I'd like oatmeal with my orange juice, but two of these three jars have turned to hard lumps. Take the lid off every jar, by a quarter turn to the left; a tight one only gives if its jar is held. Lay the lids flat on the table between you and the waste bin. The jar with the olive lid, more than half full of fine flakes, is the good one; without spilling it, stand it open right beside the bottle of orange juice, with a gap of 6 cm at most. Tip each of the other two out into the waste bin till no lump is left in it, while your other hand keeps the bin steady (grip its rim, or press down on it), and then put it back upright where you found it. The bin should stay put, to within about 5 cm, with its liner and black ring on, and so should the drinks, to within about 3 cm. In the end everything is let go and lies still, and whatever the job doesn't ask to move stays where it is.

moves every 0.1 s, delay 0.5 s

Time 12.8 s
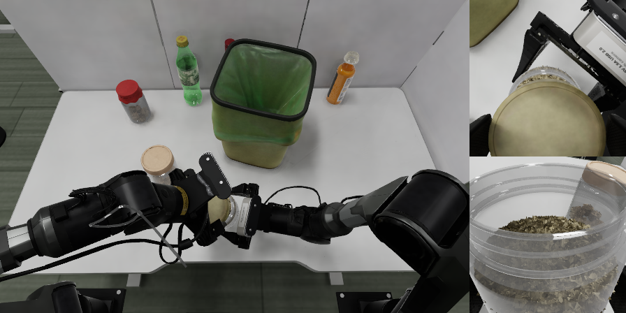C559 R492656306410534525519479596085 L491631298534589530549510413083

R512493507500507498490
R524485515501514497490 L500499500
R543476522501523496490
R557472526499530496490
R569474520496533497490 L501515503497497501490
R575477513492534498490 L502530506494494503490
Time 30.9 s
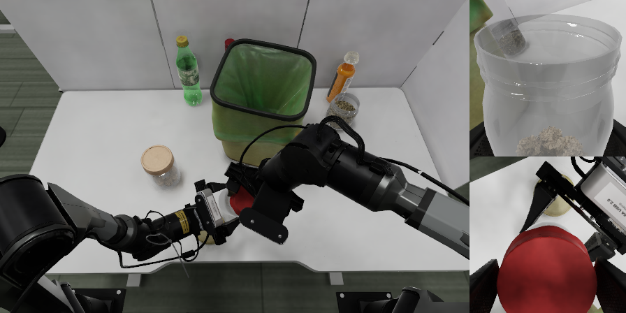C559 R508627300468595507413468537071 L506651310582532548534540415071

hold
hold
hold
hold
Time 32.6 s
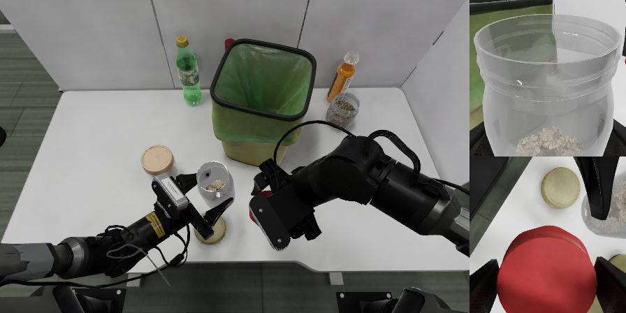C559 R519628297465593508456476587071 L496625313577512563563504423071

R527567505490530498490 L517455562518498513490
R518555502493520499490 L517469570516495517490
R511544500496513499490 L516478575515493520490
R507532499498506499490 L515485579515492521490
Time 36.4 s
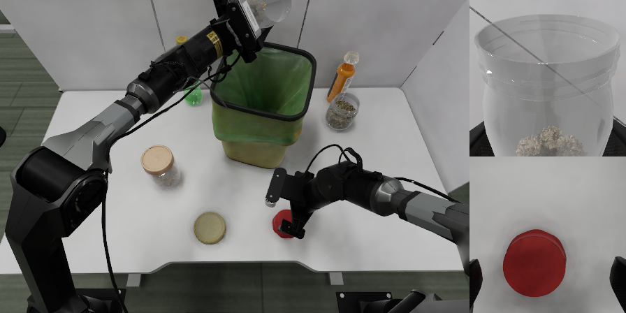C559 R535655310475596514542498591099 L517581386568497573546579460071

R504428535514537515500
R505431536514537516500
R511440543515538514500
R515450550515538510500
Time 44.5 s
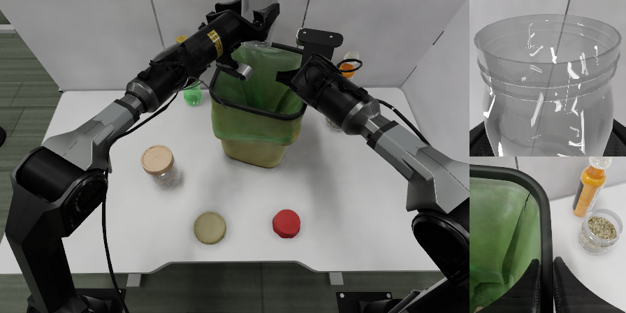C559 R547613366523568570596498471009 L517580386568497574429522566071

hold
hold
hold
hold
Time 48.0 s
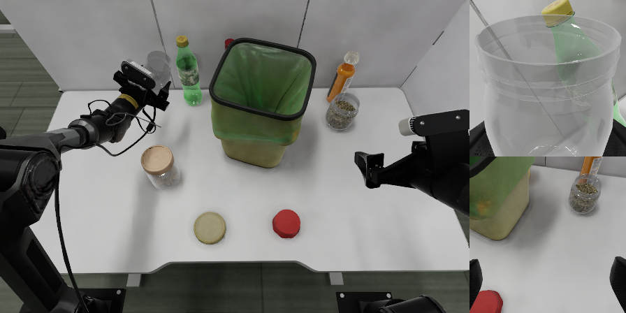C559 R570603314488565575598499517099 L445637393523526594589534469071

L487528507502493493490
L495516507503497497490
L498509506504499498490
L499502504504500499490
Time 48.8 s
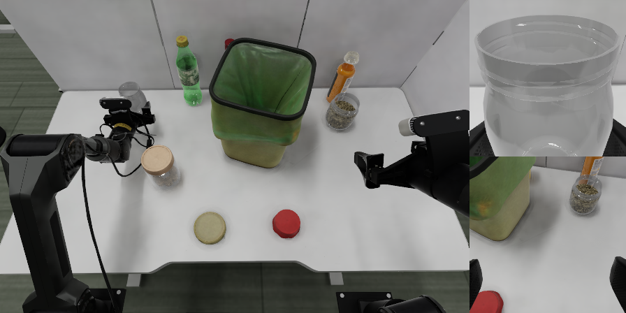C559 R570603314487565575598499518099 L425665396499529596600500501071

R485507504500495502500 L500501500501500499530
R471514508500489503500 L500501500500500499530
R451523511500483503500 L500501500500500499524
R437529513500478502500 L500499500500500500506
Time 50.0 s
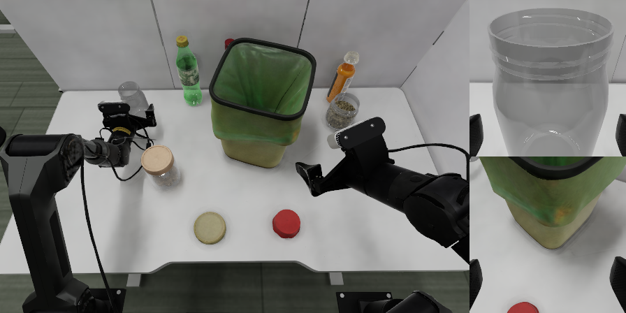C559 R538617319458562566586503551099 L425663390499529596600499502099

R426533507509488509500 L501485483
R425531508510489510500 L501493491
R426526509512491513500 L501499495
R429524508513492514500 L501500496
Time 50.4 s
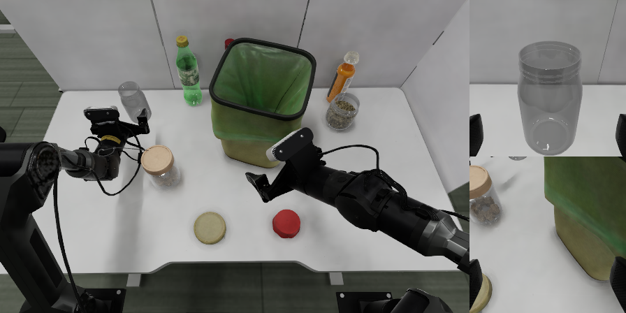C559 R514629323444557559574503568099 L425651376499527596600499502099

R440521505512493513500 L500500497
R450519503511494511500 L501500497
R470510501507497508500 L501501498
R484503501504498504500 L500501498
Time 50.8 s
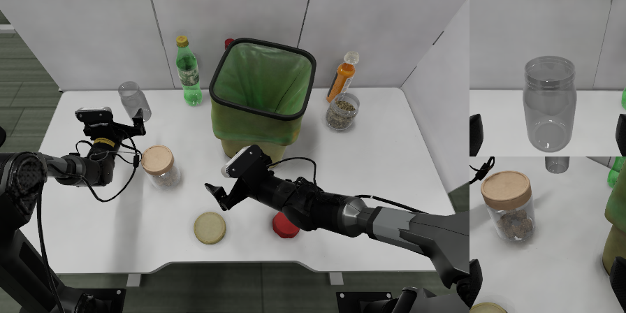C559 R490642325431546556564502577099 L425647373499526597600499502099

R493499501
R495499501
R496500501
R496500501
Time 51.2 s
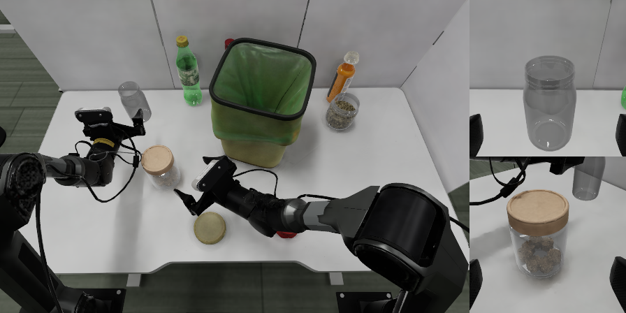C559 R473650326423531555558500581099 L425646373499527596600499502099

R496501501
R498501500
hold
hold
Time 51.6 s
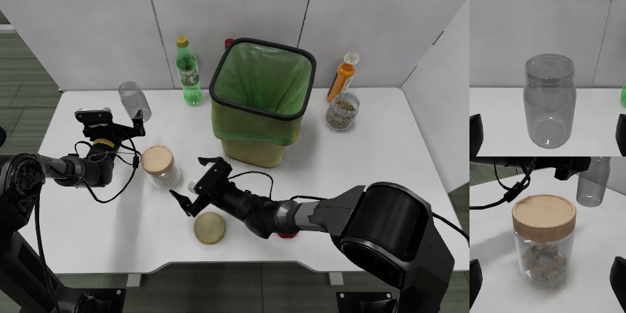C559 R473649326422529555558500582099 L425647372499527596600499502099

hold
R488513506500500501500
R477527514501500502500
R466540522
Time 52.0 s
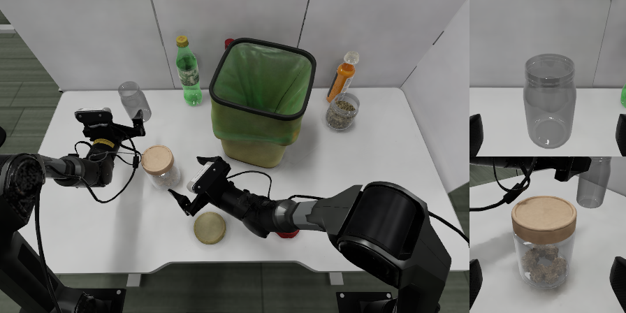C559 R472649327422529555558500581099 L425647372499527596600499502099

R461547526501500502500
R461538527
R464528525
R472517520
R479512515
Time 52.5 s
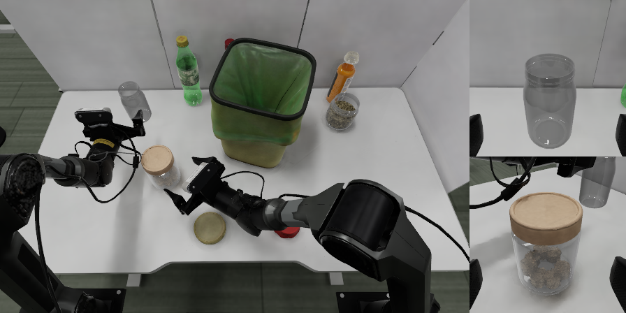C559 R465657331421527555558500582099 L425647372499527596600499502099

R489508508
R496506504
R500504501
R501502501
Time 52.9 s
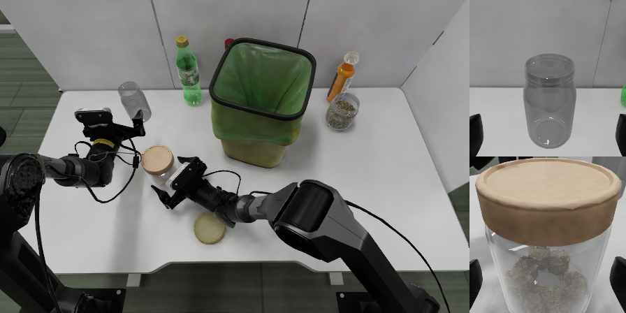C559 R453668339421525556558500582099 L425647372499527596600499502099

R501501501
hold
hold
hold
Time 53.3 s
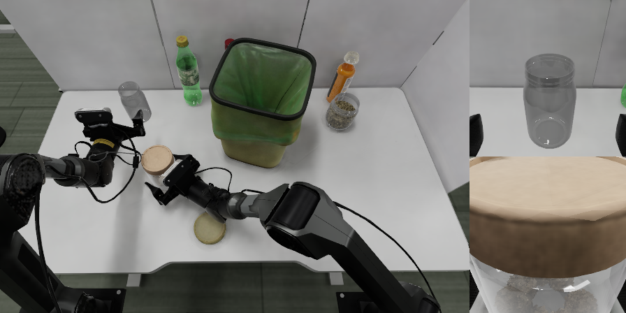C559 R450670341421525556558500582099 L425647372499527596600499502099

hold
hold
hold
R500498501500500501460
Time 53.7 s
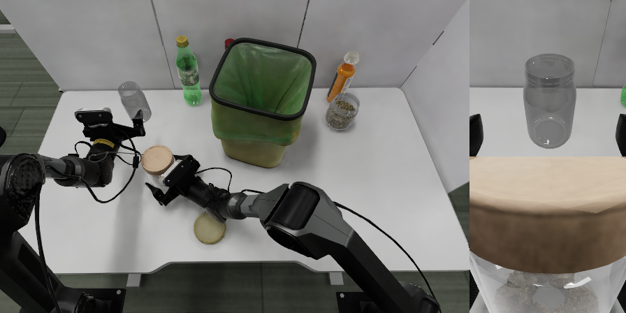C559 R450671341421526555558500582099 L425647372499527596600499502099

R501498502500500501460 L500500500
R501498501500500501460 L500499500
R500498500500500501460 L500499500
R500498500500500501460 L501500500
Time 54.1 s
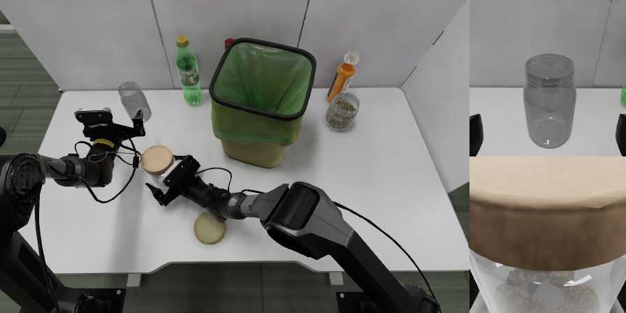C559 R450671341421527555558500582099 L425647372499527596600499502099

R500498500500500501460
R504489498501500500490 L507495496495502506500
R507480496 L515489491490505511500
R522471487505496497490 L527485480484512519500
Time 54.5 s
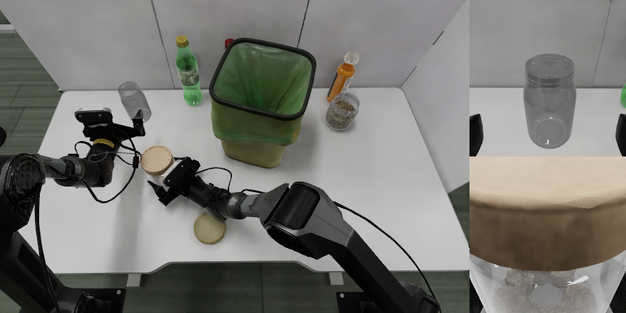C559 R450671341421527555557500582083 L425646372499527596600499502099

R535463480510493495490 L537484471480517523500
R548460472515489494490 L544488465479522525500
R555459467519487495490 L546492462480525525500
R559463462519485496490 L545495462483528524500
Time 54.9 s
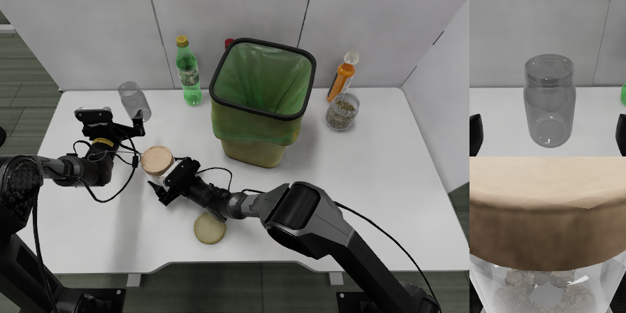C559 R451671341421528555557500582083 L426645371499530596600503500099

R559468458518485497490 L544495464486530524500
R556474458514487499490 L541495465488531523500
R554477459512489500490 L540495466490533524500
R544480466509492501490 L539495466491534523500
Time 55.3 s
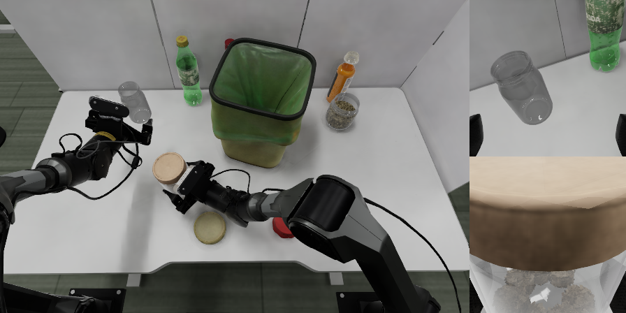C559 R467665331419534549548488587083 L439639360509552585592529473099

R535482472507494502490 L539494465492534521500
R519484484506496503490 L537493464493534520500
R507485494505498504490 L536492464494536520500
R501486499504500505490 L535491463495537519500
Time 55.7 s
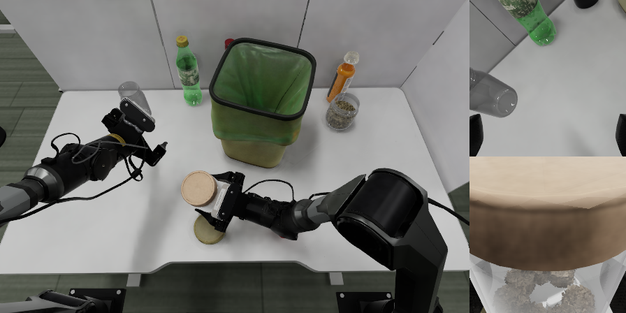C559 R487660316415534540532474591083 L452638347520568571566544439099

R500487501503500505490 L536490462495537518500
R500488501503500504490 L535489460496538516500
R500488501503500504490 L535489460496538515500
R499490501502500503490 L534488460497539514500
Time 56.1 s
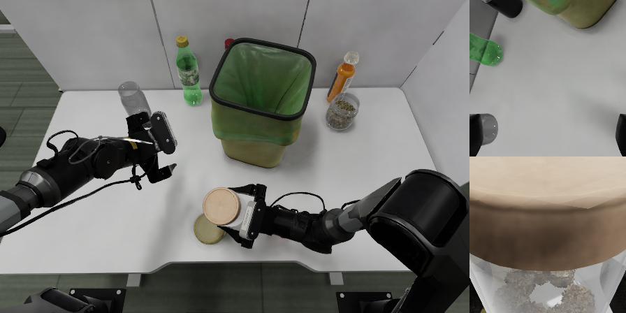C559 R496658309413535536526470592083 L464636335527579555525549417099

R499494500 L534488459497539513500
R500498500 L533490460497540512500
L532493460497540512500
L530495461497539511500
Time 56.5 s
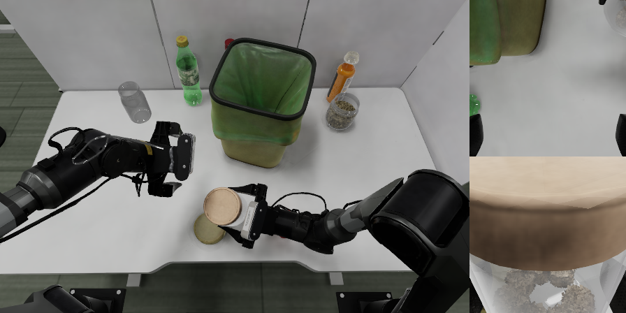C559 R496656309413532537527469591083 L475632323531587538478546414099

L528496462498537511500
L523497468498531509500
L519498474498525507500
L511500484498515505500
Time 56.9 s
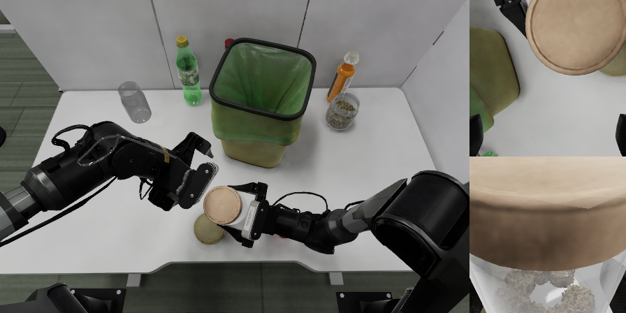C559 R496655309412530537527469591083 L485627310532592523436539433099

L506502491498508503500
L504503495498503502500
L503503497
L503502497
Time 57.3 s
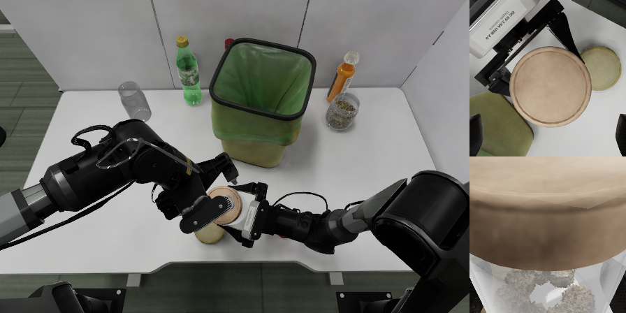C559 R496655309412530537527469591083 L492625301530595512415532458099

L503502497
L503502497
L502501498
hold
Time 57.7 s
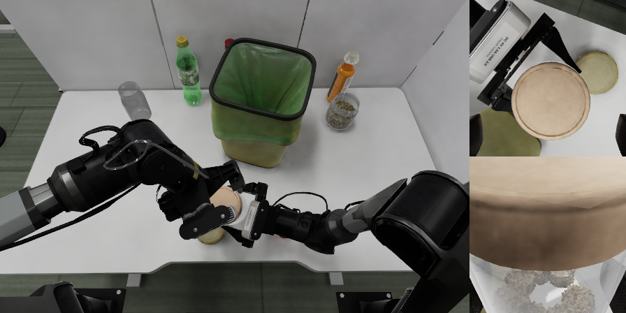C559 R496655309412530537527469591083 L493625299528596509411529466099

hold
hold
L503513500498501501500
L505525501497501503500
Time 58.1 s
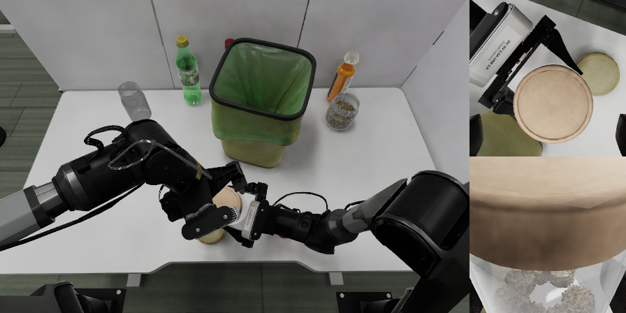C559 R496655309412530537527469591083 L494626298528596508410529467099

L505531503497501503500
L505531505
L505524506
L503518506
L501510505
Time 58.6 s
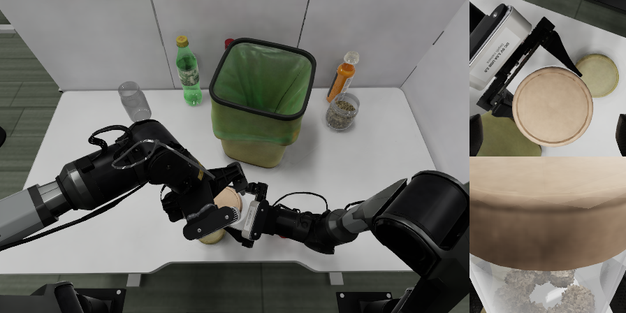C559 R496655309412530537527469591083 L494628298526596506409526466099

L500505504
L499503503
L499503503
L499502503
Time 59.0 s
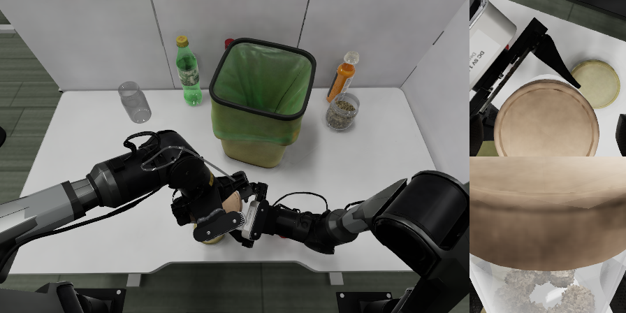C559 R496655309412530537527469591083 L496637299524597503409523467099

L499502503
L499502502
L499502501
hold
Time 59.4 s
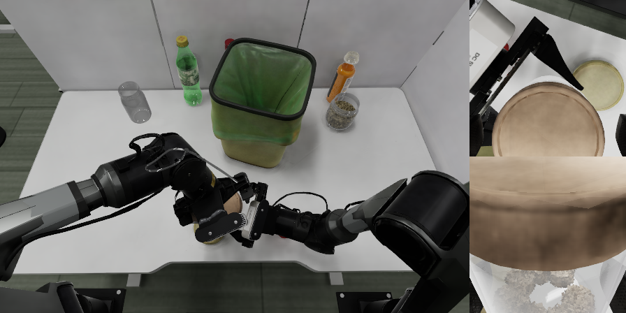C559 R496655309412530537527469591083 L496638299524597504408524468099

hold
hold
hold
L500499501499500501460
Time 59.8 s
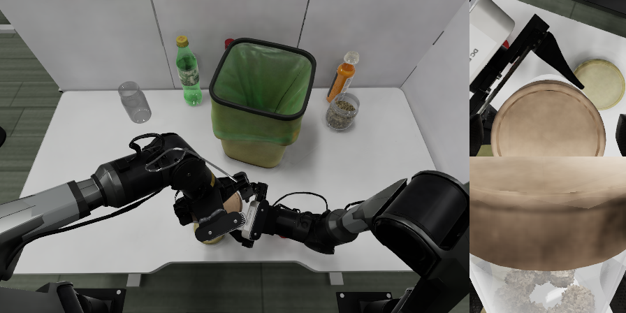C559 R496655309412530537527469591083 L496638299524597504409524467099

L500499501499500501460
L500499501499500501460
L500498501500500501460
L499498500500500501460
L499499500500500500460
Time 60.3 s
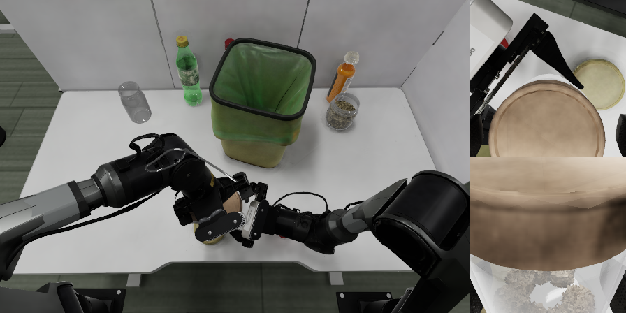C559 R496655309412530537527468591083 L496639300524597504409524467085

L500498500498488496490
L500498501496475493490
L500499500492457487490
L500499501490444483490
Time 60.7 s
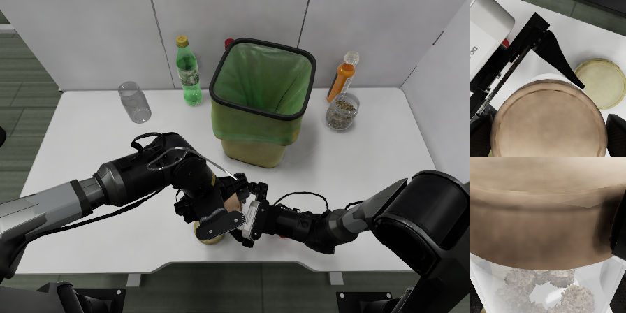C559 R496655309412530537528468591083 L497639300524597504409524467082

L499499502488437481490
L499499502488436480490
L498499501489438480490
L497500501489438481490
